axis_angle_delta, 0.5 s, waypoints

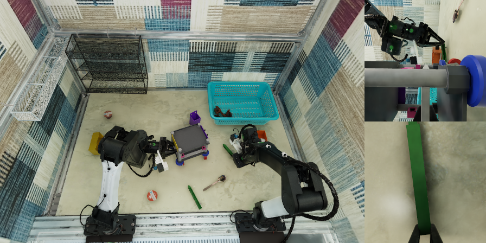R 268 -256 26, 26 12 -96, 36 -93 -2, 12. L 305 25 81, -9 -100 -1, -2 1 -100, 5. Camera -168 33 982, 57 -3 -82, -2 -100 1

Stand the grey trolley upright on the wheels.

right position: -0.2 -0.1 -0.1; rotation: -0.86 0.51 0.06 0.6; gripper: 3.0
left gripper: 0.0
